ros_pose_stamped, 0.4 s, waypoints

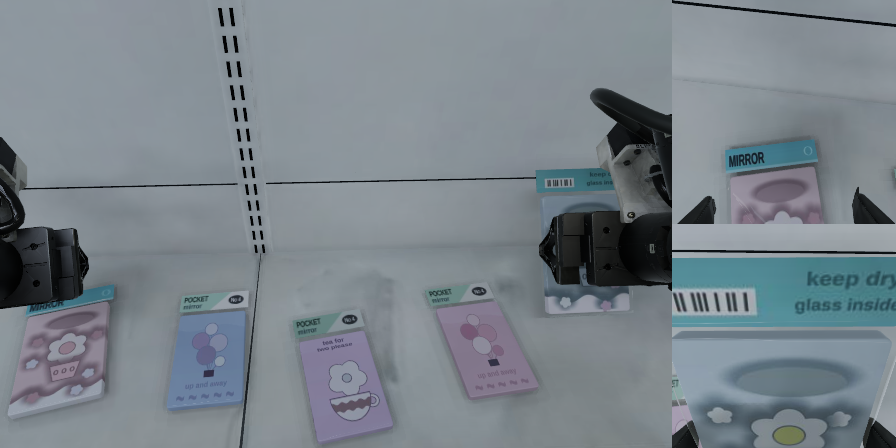R 346 -240 112, 71 2 -71, 2 -100 -1, 87. L 345 322 101, 69 6 -72, 11 -99 2, 74. Camera 0 36 470, 74 -3 -67, -4 -100 0
right_pose: {position: {x: 0.3461, y: -0.2398, z: 0.1121}, orientation: {x: -0.924, y: -0.009, z: -0.383, w: 0.009}}
right_gripper: {position: 0.0871}
left_pose: {position: {x: 0.3450, y: 0.3224, z: 0.1015}, orientation: {x: -0.926, y: -0.057, z: -0.373, w: 0.011}}
left_gripper: {position: 0.0744}

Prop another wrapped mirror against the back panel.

right_pose: {position: {x: 0.3754, y: -0.2355, z: 0.1036}, orientation: {x: -0.857, y: -0.006, z: -0.516, w: 0.001}}
right_gripper: {position: 0.0741}
left_pose: {position: {x: 0.3317, y: 0.3251, z: 0.0962}, orientation: {x: -0.972, y: -0.081, z: -0.221, w: -0.022}}
left_gripper: {position: 0.0810}
